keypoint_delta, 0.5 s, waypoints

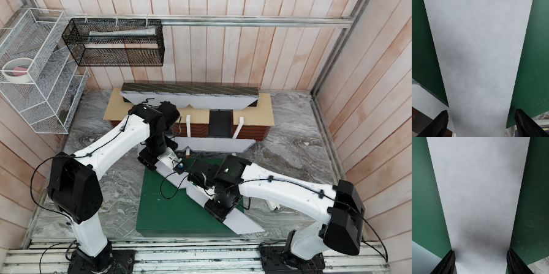R 60 758 249, -1 100 1, 63 0 77, 59. L -145 759 412, 0 100 0, -63 0 -78, 72. Camera 898, 1 83 56, 100 -1 0

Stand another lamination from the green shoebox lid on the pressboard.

R500500500506500506494500493 L499499500514500518487501482
